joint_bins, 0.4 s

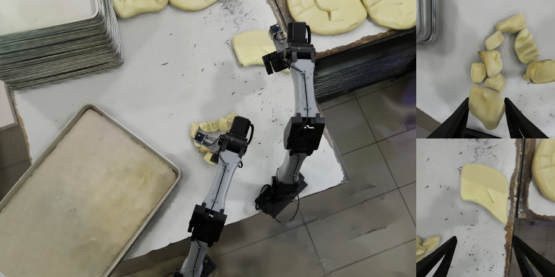R joints -44 111 104 -63 -8 -23, 337 -524 167, 34 -13 -93, -35 -94 0, 95. L joints -62 131 120 -78 -11 -83, 239 -154 92, 19 8 -98, 35 -94 -1, 57. Camera 96 46 1459, 15 -15 -98, -68 -73 0

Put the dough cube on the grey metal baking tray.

128 128 128 128 128 128 255 128 124 134 118 128 128 149
